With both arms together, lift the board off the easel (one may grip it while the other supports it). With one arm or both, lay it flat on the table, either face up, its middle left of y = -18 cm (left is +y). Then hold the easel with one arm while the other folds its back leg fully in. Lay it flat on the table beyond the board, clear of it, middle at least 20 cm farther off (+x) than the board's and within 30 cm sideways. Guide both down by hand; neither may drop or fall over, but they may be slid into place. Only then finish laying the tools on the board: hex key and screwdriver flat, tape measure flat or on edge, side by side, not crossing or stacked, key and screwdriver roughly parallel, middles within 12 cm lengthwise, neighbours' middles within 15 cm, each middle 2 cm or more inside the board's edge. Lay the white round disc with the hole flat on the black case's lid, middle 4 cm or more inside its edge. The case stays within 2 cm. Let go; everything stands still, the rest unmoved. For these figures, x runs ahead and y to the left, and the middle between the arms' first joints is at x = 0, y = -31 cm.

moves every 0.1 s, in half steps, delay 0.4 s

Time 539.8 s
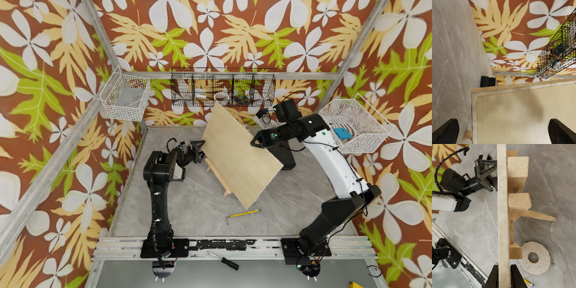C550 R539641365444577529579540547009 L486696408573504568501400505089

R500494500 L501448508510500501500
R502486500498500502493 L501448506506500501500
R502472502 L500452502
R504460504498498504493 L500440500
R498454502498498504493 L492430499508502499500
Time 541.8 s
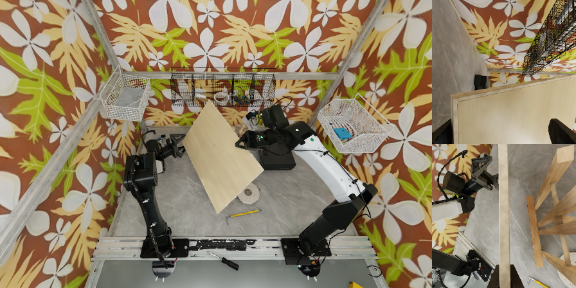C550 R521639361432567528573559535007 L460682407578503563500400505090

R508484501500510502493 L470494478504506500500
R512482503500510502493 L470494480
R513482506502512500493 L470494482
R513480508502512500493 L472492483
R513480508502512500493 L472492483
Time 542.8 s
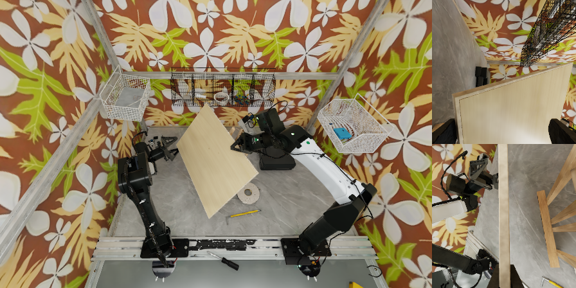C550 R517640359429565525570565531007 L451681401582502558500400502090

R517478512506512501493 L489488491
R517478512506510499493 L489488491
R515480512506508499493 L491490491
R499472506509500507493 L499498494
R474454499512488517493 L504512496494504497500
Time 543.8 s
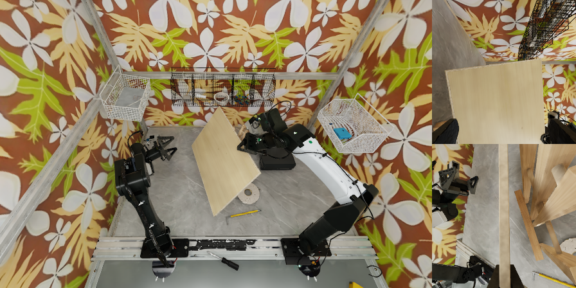C550 R524643361439573531579559519007 L448677399581500558502400498090

R496492502506496505493 L500516504
L498514504
R504502502 L498508502
R504506502
R504512500
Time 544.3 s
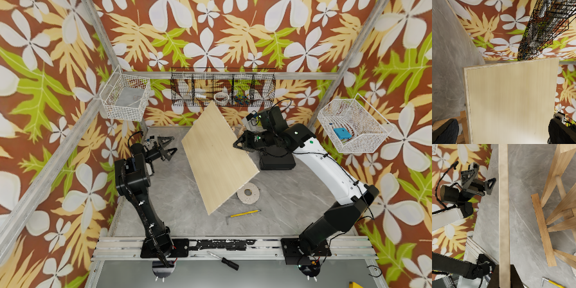C550 R520638361431566530572564526007 L448678399581500558501400499090

R502514500
R502512500
R502506500
R502504500
R502504500
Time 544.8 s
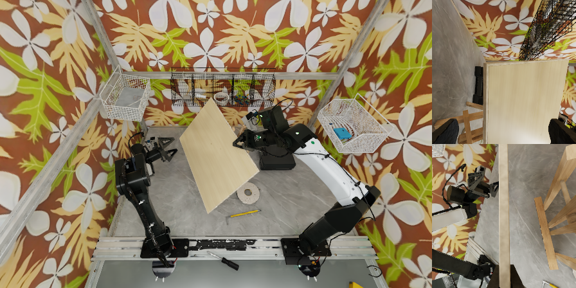C550 R519636361430564531571564529007 L448680399581501558500400501090

R502504500
R489514493496508500493 L499472492511500507492
R476522485494514499493 L496446483521500514492
R458532479494520501493 L497418473532502522482
R444532478496524504493 L495392469541502529486
R459516491499524506493 L495412473534502524492
R456512501503526508493 L499442478526502523500
R449510504505528511493 L502466484517504524500
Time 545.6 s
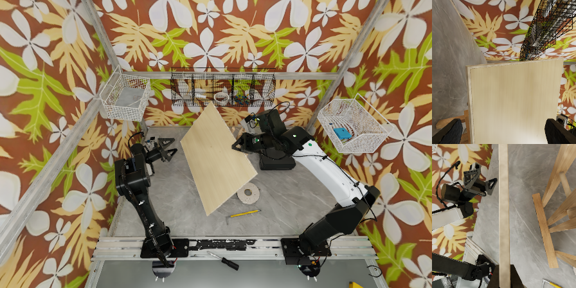C550 R517640358431566530573564526007 L449678398581501558503400498079

R441516505507530511493 L504472486517506526500
R432522498507528511493 L506462487521508531500
R428528500505528513493 L508460485522508533500
R429532506505530511493 L510466483520508533500
R426540512505532511493 L514470479520510533500
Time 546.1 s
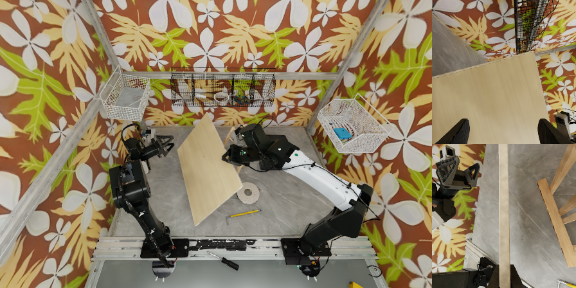C550 R507649352434568532575564518007 L449667394582503558517403481069

R426548516505534509493 L516470480520508535500
R428552514505534509493 L517466478522510541500
R430550514505532511493 L519462476525510545500
R435554519506530517493 L521460474525510545500
R437556521505530523493 L523466470523510543500
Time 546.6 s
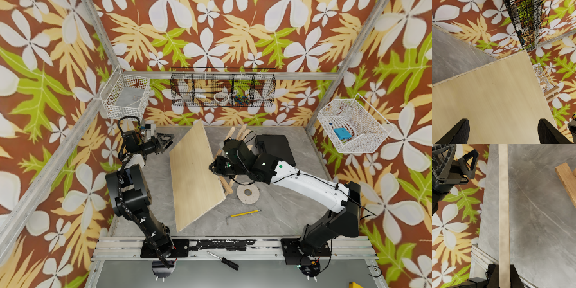C550 R494655344434565537573567513007 L449662393582512555534411469069

R441558525507528527493 L523476472518508532500
R439558527507526531493 L523482478518508522500
R435556525506524535493 L527488479516506516500
R435558523506524537493 L531490479519506514500
R438560517504522535493 L533492478519506512500
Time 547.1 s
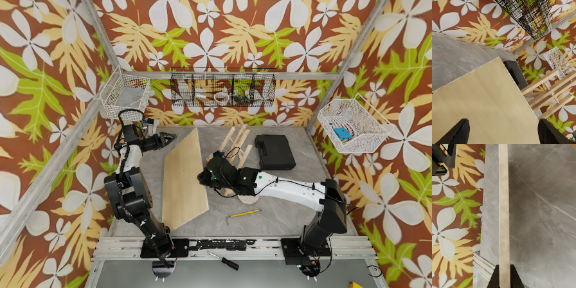C550 R482668341434563541571570506007 L452658391580526554553427457069

R438564515502520534493 L533488480523508513500
R440568513502520534493 L532486484525506513500
R444570512500520534493 L532486484527506513500
R447574508500518532493 L532486482527506513500
R451578506498518532493 L530486481529506513500
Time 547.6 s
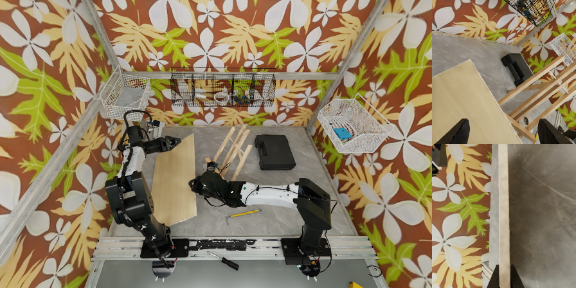C550 R471681341427551546558581503007 L458660387580530552557434451069

R455578507499516530493 L530486483529506511500
R457584507499516530493 L533488480529506511500
R457588507499514528493 L537488478531506514500
R467572508498512520493 L528482483529506511500
R485562508500512504514 L524480487529504509500
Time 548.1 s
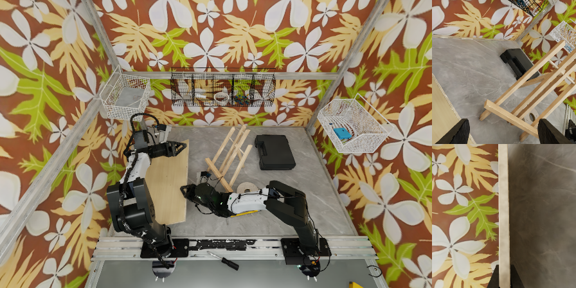C550 R460693340421536549541591501007 L464663383580531551559443442069

R499558508499512490509 L521482488527504509500
R499564510499512476517 L526488481527504509500
R497582510498510464508 L529486479527506509500
R503600510499510452511 L527484479529504509500
R511618509498512443506 L524482481529504509500
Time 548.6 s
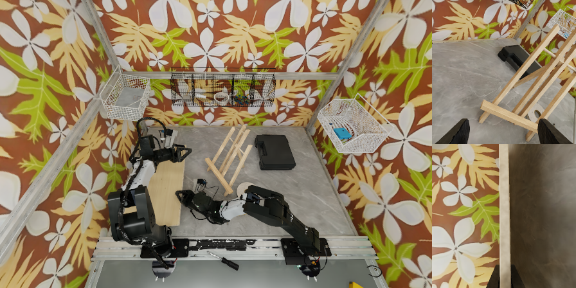C550 R453702340417523550526596500013 L470665378580530552559453434069

R531622508499512437505 L525484479529504507500
R550620506497512435500 L525484479529504507500
R564612505498510433500 L523486476529504507500
R572592506500510434500 L523484476529504507500
R576568501502510446500 L523482478531504508500
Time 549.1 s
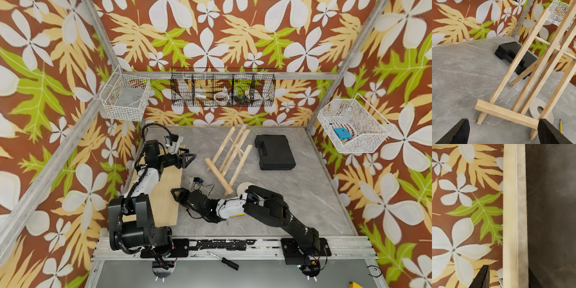C550 R449701340418527551532595500031 L475668373581528552559463428069

R579548495503512458500 L523482478532504506500
R583526479500512462500 L523484474532504506500
R581510463499510460500 L522486470532504506500
R578494449497508459500 L524484468534504506500
R571514460497510459500 L517480478530502503500
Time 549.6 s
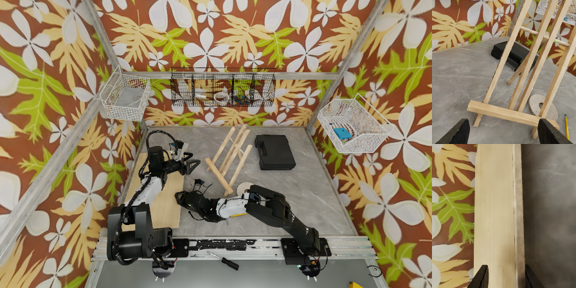C550 R454710339426545550552585499033 L480670368581526552558474423069

R594554466489510454489 L514480479528502503500
R618590473484512448489 L514482481528502503500
R611608482484512448494 L512480485522502502500
R605586478483510454500 L512482483522502500500
R604570470481506458492 L510480485522502500500
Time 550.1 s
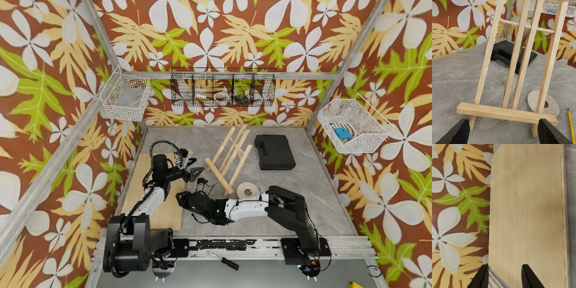C550 R459693331425544549551586502031 L485672361582522552556485418069

R621568459477504457492 L512486479522502500500
R624562458477504457495 L512482481522502500500
R622562455477504457493 L524496499520500500505
R624568454477504455493 L538512518516500500505
R626574454475504453500 L547524531512498499500
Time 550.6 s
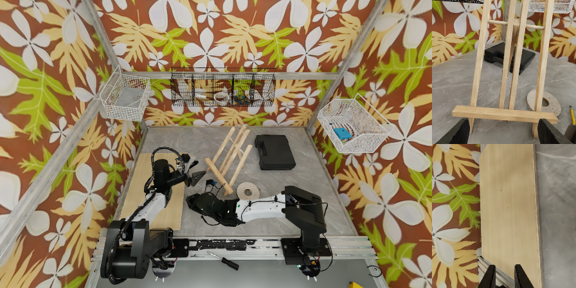C550 R471692326428552546557582496017 L487673357583519552554492416069

R624576458477504453492 L546528539510496499500
R615580463479504453493 L542514541515494496500
R607584466481504454500 L536504540517492496500
R598588471481504454500 L530494538517492494500
R587590480485506454500 L521480531517494494500
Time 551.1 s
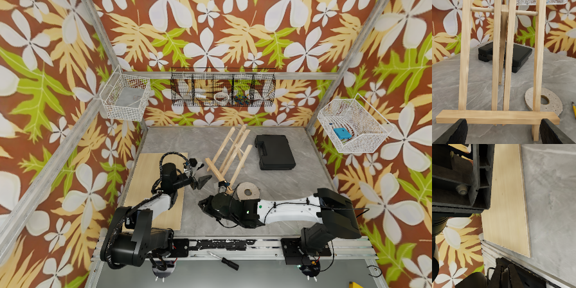C550 R485684319427557537558581490003 L494680357584519550551496414073

R574594486489508454500 L517476530515494492505
R565596493491508455500 L517474528513496491505
R561598495493508455500 L519476526513496493500
R559594499495508457500 L517476524511498493500
R557592498495508459500 L515476524511498493500
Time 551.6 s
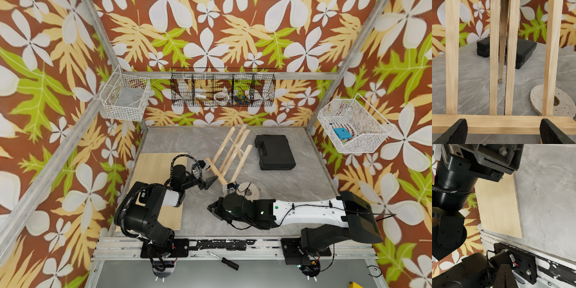C550 R493681314427561531559579485000 L501689361583520551553498415074

R557590498497508459500 L515480524509498493500
R552584500496508461500 L516482522509498493500
R544570501498506466500 L514480518507498493500
R536554502497504472500 L510476515509498493500
R528536501498502480500 L507472513509498493500
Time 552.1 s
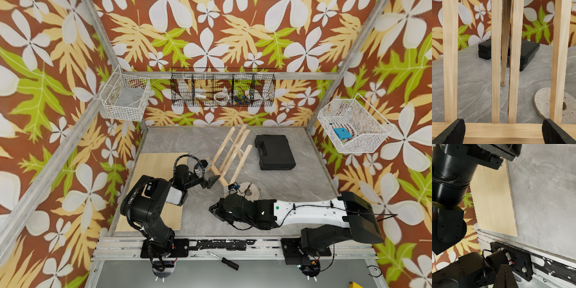C550 R495683313429564530562577483000 L503690364583519552553499415077

R520522500499502488500 L505472513507498493500
R514512500499502492500 L505474513507498495500
R508508501 L505476511505498494500
R502502500 L505478509505500494500
L504484504
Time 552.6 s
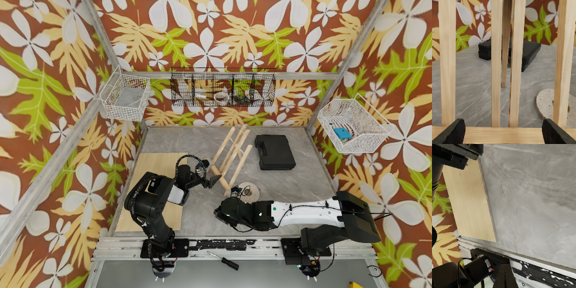C550 R500692313439573531571568481000 L505691365583518553554500416077

R496496500 L502490502
R496496500 L500496500
R496496500
R496496500
R496496500
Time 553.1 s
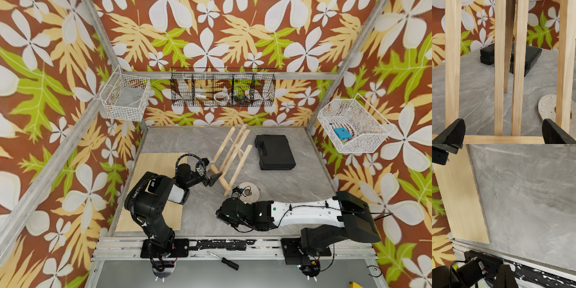C550 R502693313442575531573565480000 L505688366583515554554500416077

R496496500
R496496500
R496496500
R525494507 L519504508
R555492512500502500500 L540508519
R557492511 L538510520
R569488514498500498500 L536514520
R575490513498498496500 L530512523500496502500
R591500512497498494500 L535512526
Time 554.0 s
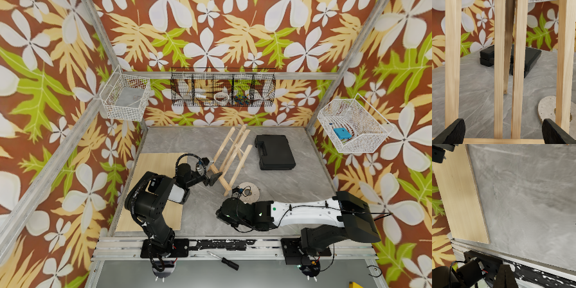C550 R503694313442575531573565479000 L507688367584514553553501415077

R596500509497498492500 L528512521500496502485
R594502507497496492500 L516512516498496502485
R594504507495496489500 L505510511498494502460
R596508505495496489500 L501510508498494502460
R581510509493494491500 L500512504496496502460
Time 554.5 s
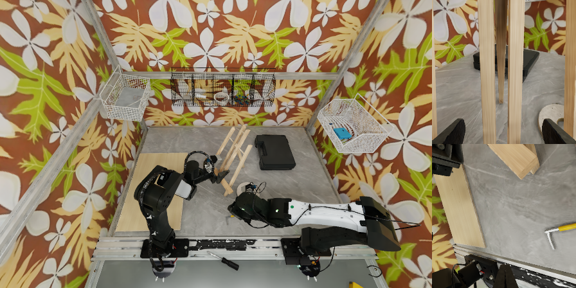C550 R516691317443575534571566475000 L515689370585514550551501414074

R567512514491492495500 L502512504496496502463
R535512532490488503500 L500498504496498502463
R511510542489484511500 L500484504496498502463
R494504554492480517500 L491474511496510502490
R485494563495478526500 L480464516498520502490
